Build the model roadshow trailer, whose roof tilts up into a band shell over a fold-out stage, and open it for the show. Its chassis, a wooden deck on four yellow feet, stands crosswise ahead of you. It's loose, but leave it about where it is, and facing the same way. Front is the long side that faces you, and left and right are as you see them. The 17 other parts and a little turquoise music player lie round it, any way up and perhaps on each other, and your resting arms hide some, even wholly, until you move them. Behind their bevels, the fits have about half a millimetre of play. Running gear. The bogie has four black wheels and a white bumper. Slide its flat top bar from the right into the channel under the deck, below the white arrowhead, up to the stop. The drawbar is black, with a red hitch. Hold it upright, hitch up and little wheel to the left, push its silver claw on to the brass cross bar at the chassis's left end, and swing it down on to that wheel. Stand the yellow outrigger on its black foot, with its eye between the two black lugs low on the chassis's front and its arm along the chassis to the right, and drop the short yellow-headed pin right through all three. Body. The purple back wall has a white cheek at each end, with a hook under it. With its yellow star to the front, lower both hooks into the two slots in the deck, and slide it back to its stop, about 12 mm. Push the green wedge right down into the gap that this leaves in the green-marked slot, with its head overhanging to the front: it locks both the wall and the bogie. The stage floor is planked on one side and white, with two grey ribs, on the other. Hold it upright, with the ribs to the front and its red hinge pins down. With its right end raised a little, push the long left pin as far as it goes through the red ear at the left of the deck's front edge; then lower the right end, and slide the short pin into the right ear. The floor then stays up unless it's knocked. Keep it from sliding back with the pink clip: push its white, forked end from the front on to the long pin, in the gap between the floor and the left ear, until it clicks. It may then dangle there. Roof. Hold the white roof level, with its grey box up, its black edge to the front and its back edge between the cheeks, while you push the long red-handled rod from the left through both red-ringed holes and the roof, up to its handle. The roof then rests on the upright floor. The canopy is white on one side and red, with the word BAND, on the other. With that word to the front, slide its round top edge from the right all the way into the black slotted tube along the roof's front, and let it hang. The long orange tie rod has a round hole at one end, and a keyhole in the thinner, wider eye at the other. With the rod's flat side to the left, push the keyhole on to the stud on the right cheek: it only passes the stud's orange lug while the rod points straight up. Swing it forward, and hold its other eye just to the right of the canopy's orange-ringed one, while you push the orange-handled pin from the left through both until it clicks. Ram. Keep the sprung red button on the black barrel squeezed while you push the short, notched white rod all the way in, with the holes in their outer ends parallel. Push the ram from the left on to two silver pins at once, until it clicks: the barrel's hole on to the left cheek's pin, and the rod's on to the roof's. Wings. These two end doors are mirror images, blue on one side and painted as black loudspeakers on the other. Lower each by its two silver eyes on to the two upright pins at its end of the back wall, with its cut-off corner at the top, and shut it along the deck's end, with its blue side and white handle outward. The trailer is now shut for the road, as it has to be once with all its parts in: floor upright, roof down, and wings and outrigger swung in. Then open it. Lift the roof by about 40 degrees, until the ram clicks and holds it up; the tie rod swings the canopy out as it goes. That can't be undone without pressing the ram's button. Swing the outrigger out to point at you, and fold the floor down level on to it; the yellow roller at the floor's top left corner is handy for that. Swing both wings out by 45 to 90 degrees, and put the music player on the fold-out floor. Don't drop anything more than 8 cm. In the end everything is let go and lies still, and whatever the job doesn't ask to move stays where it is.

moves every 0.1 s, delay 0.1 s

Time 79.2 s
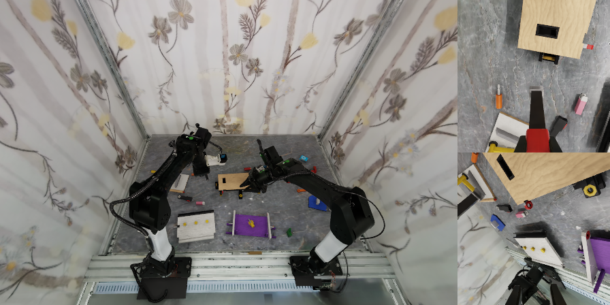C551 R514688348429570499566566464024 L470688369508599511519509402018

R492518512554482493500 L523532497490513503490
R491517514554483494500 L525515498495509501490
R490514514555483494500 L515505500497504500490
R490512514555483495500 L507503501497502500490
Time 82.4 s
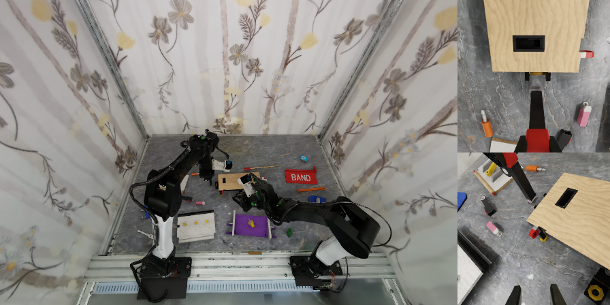C551 R508703347428555542566536566024 L477696369506600502508501400018

R500501502
hold
hold
hold
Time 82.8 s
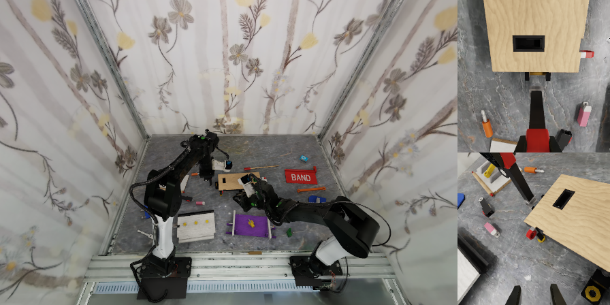C551 R508703347428554543566535566024 L477696369506600502508501400018

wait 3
L501500500
L503500500499500500490
L505500500
L506500500
L507500502499499499490
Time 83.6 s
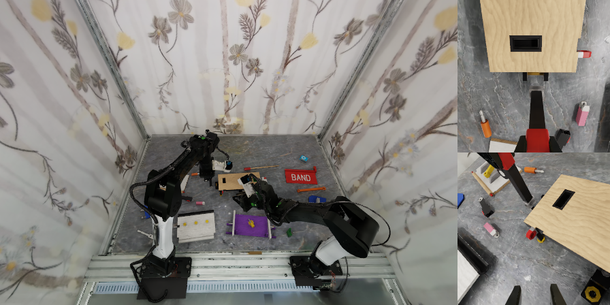C551 R508703347428554543566535566024 L478696368506600501507500400018

L505501503
L503501504
L502501503
L502501503
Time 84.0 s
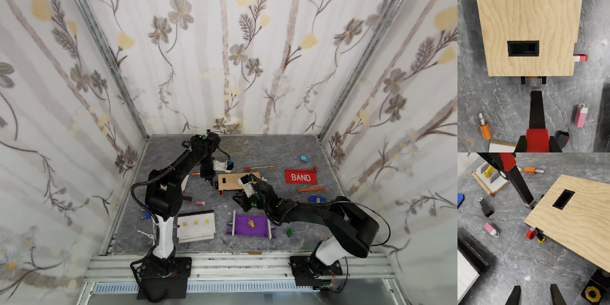C551 R508703347428554543566535566024 L479696368506600500506500400018

L502501504
L502501504
L502501504
L502500504
L502500504
L502500503
L501500502
L501501502
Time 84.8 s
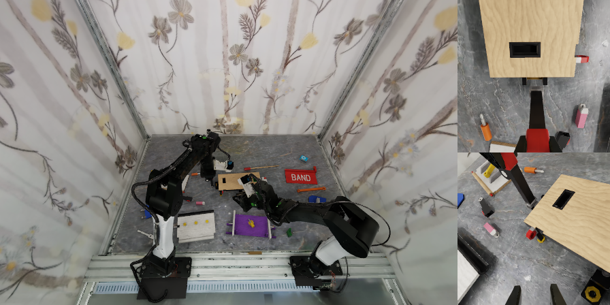C551 R508703347428554543566535566024 L479696368507600500507500400018

L501501502
L501501502
L501501502
L501501502
L501501502
L501500502
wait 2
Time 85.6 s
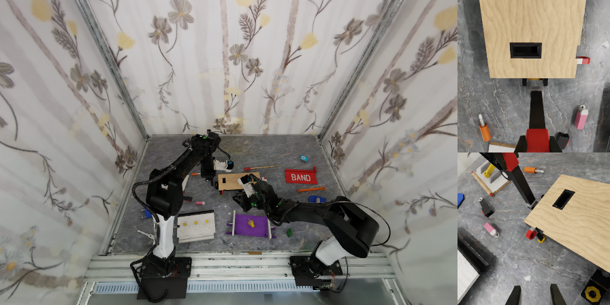C551 R508703347428554543566535566024 L479696369507600500508499400018

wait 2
L501499501
L502500500
L504500500
L505500500
L507500500
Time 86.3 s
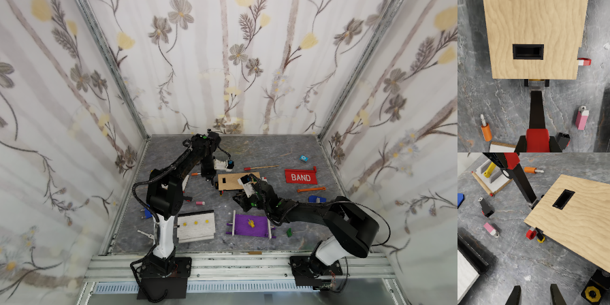C551 R508703347428554543566535566024 L480696369507600500508500400018

L507500499
L506501499
L506501499
L506501500
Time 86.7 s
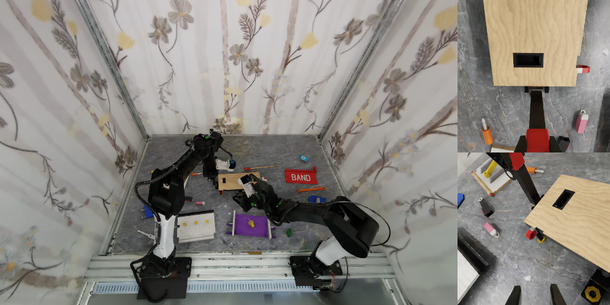C551 R508703347428554543566535566024 L482696369507600500508500400018

L506500500
L506500500
L506500499
L505500499
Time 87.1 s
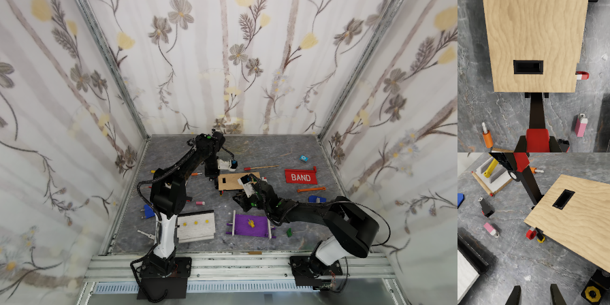C551 R508703347428554543566535566024 L484696369507600500508499400018

L504499499
L503499500
L502499500
L502499500
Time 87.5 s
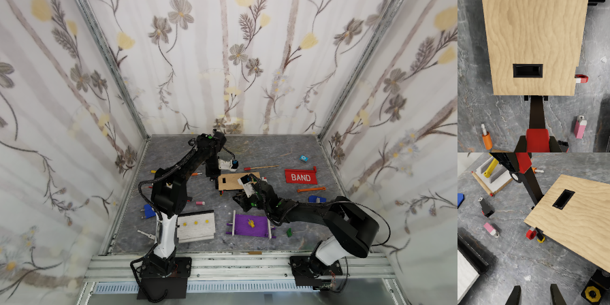C551 R508703347428554543566535566024 L484696369507600500508499400018

L502499500
L502499500
L502499500
L502499500
L502499500
L502499500
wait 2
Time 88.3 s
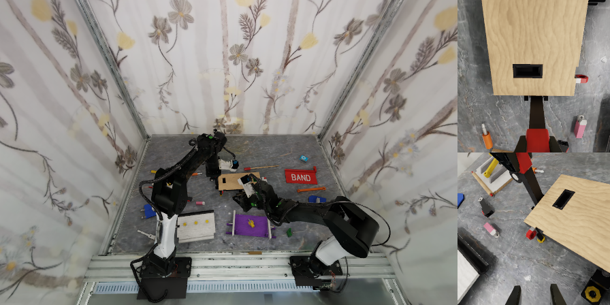C551 R508703347428554543566535566024 L485696369506600500508499400018

hold
L500499501500500498490
L499499501501500496490
L499499501501500494490
L499499500501500491490
L499499500501500489490
L500499499501501488490
L500499500501501487490
L499499500501502487490
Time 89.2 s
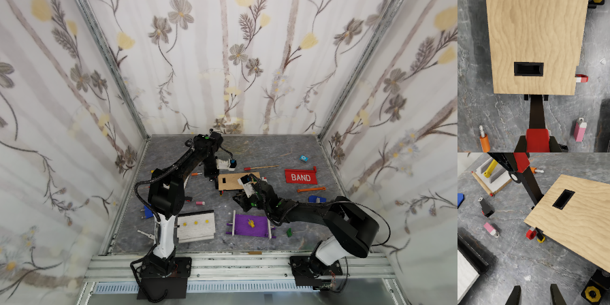C551 R508703347428554543566535566024 L483696369512599500510499401018

L499499500502502486490
L499499499502502486490
L499499499502502486490
L499499499502503486490
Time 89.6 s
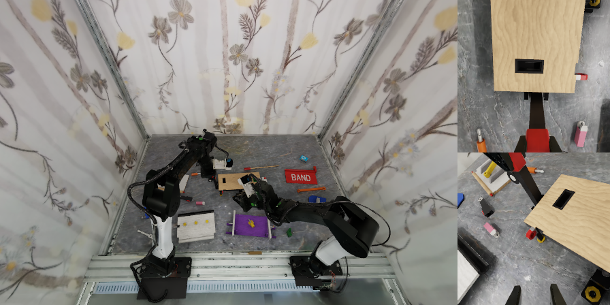C551 R508703347428554543566535566024 L482697369521598501511498401018

L498500499503503484490
L497500499503503483490
L499499499503503485490
L499499499503503486490
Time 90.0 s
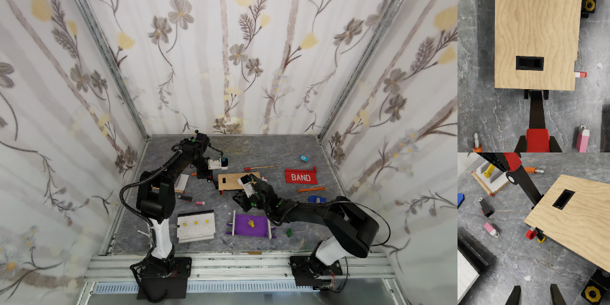C551 R508703347428554543566535566024 L479697369534594501511497401018

L498499499503503485490
L499499499503503486490
L499500499503503485490
L498499499504503485490
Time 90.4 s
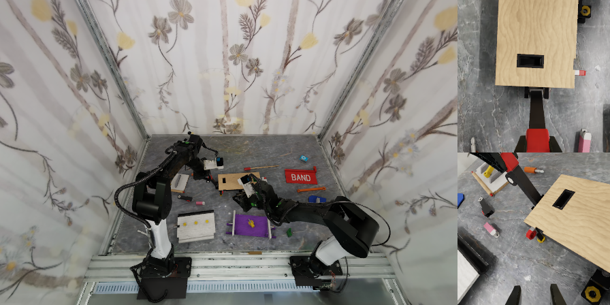C551 R508703347428554543566535566024 L477698369543590502511496401018

L499499498504503486490
L498500498504503486490
L498500498504503486490
L498500498504503485490
